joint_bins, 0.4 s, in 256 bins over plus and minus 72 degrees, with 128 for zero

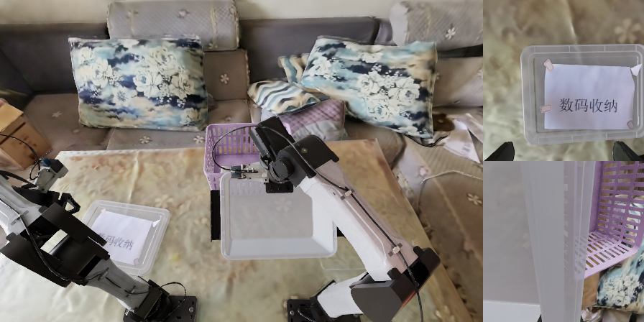R joints 36 83 96 -76 16 -61, 288 -81 276, 51 2 -86, 86 4 51, 11. L joints 62 103 104 -88 22 70, 212 500 208, 37 -13 -92, -16 -98 8, 78. Camera -101 -4 819, 62 2 -78, 3 -100 0

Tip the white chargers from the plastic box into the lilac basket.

121 140 124 128 118 125 0 128 128 128 128 128 128 217
